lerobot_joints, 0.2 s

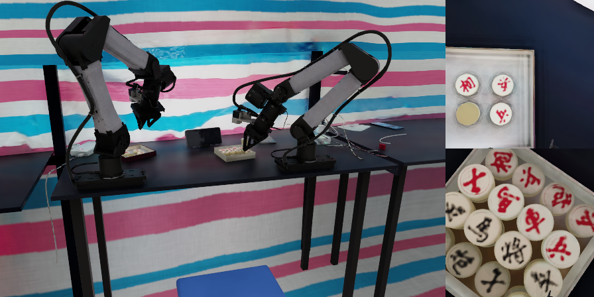R joints 49 49 16 -26 2 3, 142 -153 42, 37 38 -85, 72 -70 0, 34. L joints -40 72 46 -46 -28 -65, 244 206 117, 52 18 -83, 47 -87 11, 31. Camera -940 205 377, 93 -23 -29, -24 -97 0
{"right_j1.pos": 48.6, "right_j2.pos": 48.6, "right_j3.pos": 16.2, "right_j4.pos": -26.2, "right_j5.pos": 1.7, "right_j6.pos": 3.0, "right_grip.pos": 37, "left_j1.pos": -40.3, "left_j2.pos": 71.8, "left_j3.pos": 45.6, "left_j4.pos": -45.6, "left_j5.pos": -27.7, "left_j6.pos": -65.5, "left_grip.pos": 34}

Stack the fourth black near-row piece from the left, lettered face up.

{"right_j1.pos": 48.3, "right_j2.pos": 50.6, "right_j3.pos": 16.4, "right_j4.pos": -26.3, "right_j5.pos": 1.5, "right_j6.pos": 2.8, "right_grip.pos": 35, "left_j1.pos": -40.3, "left_j2.pos": 71.8, "left_j3.pos": 45.6, "left_j4.pos": -45.6, "left_j5.pos": -27.7, "left_j6.pos": -65.5, "left_grip.pos": 33}
